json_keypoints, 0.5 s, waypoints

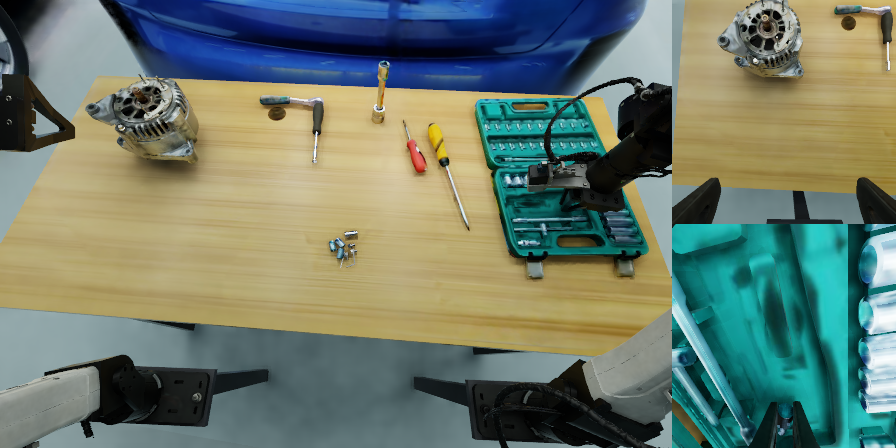R 360 -443 24, -1 1 -100, 98 -17 -2, 12. L 279 357 316, 46 0 -89, -1 -100 -1, 94. Camera 57 -3 575, 41 3 -91, 4 -100 -2
{"right": {"points": [361.7, -443.1, 143.8, 344.4, -439.8, 24.1, 375.6, -445.3, 23.6]}, "left": {"points": [223.3, 356.3, 421.9, 278.4, 299.6, 315.2, 279.4, 413.6, 316.0]}}

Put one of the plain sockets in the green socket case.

{"right": {"points": [361.9, -444.0, 148.7, 337.4, -439.4, 29.0, 383.4, -447.5, 28.4]}, "left": {"points": [223.2, 356.3, 422.0, 278.3, 299.6, 315.2, 279.4, 413.6, 316.1]}}
